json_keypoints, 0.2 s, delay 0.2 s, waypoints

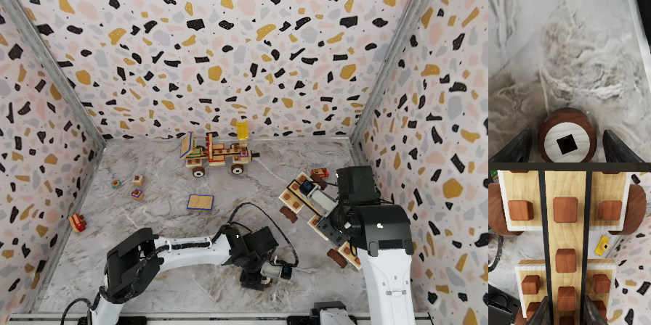R 195 -302 303, 50 0 -87, 62 -70 36, 31. L 139 -143 22, -12 -37 -92, -96 28 1, 68. Camera -118 -107 907, 63 2 -77, 0 -100 -3
{"right": {"points": [135.8, -301.9, 407.3, 179.4, -284.4, 293.9, 211.2, -320.0, 312.2]}, "left": {"points": [153.6, -98.8, 132.3, 97.3, -130.2, 22.0, 181.4, -155.0, 21.0]}}

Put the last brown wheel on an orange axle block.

{"right": {"points": [135.8, -302.0, 407.1, 189.0, -295.0, 299.3, 201.6, -308.8, 306.5]}, "left": {"points": [153.2, -97.3, 129.8, 102.1, -129.8, 18.8, 178.8, -152.2, 18.8]}}
